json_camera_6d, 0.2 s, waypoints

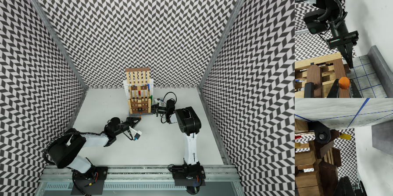R -1 80 933, -97 -12 19, 5 71 71, 0. L -57 150 834, 81 -32 50, -23 60 77, 12. Camera 887, -1 -63 -77
{"right": {"position": [-0.001, 0.080, 0.933], "rotation": [0.218, -0.698, 0.682, 0.045, 0.705, 0.707], "gripper": 0.000}, "left": {"position": [-0.057, 0.150, 0.834], "rotation": [0.545, 0.732, -0.409, -0.232, 0.600, 0.766], "gripper": 0.012}}

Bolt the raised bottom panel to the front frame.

{"right": {"position": [-0.001, 0.080, 0.933], "rotation": [0.218, -0.698, 0.682, 0.045, 0.705, 0.707], "gripper": 0.000}, "left": {"position": [-0.055, 0.159, 0.844], "rotation": [0.519, 0.745, -0.420, -0.256, 0.604, 0.755], "gripper": 0.000}}
